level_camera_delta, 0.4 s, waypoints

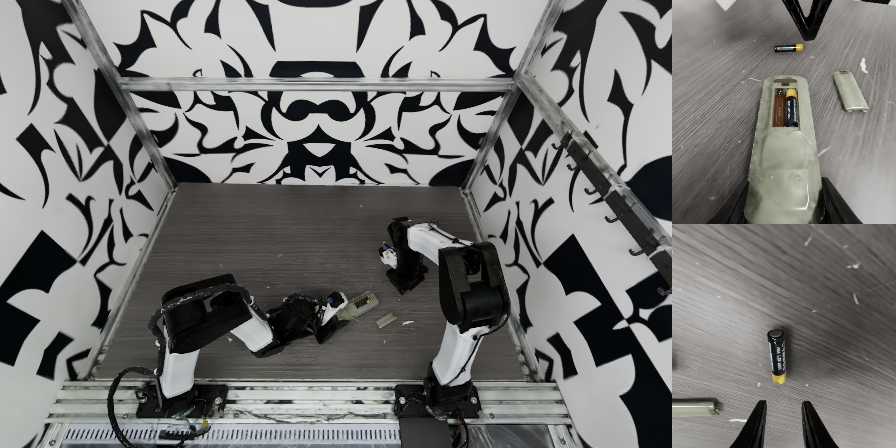R 217 835 423, 11 99 -12, 85 -3 53, 25. L 25 859 352, 77 48 43, 48 0 -87, 50. Camera 871, 1 78 62, 100 -1 0

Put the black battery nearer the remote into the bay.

R493497507503496506501 L500500501500500500489
